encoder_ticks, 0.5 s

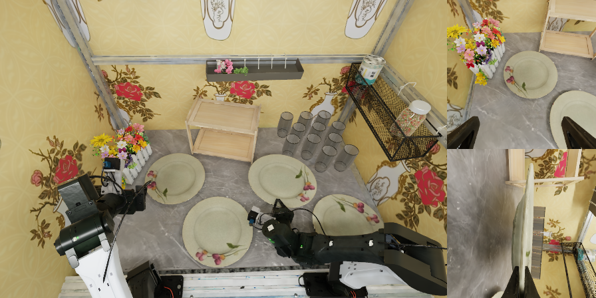R joints 66 74 20 17 65 -53, 247 -138 120, 96 -8 -26, 25 -7 97, 4. L joints 29 46 73 -70 25 20, 203 336 320, 79 -3 -61, -4 -100 1, 89. Camera -125 61 887, 64 0 -77, -2 -100 -1
2796,2885,2278,2239,2791,1445,4,2378,2570,2882,1253,2333,2273,89

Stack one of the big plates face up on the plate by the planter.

2888,2876,2269,2301,2757,1381,0,2378,2570,2882,1253,2333,2273,90
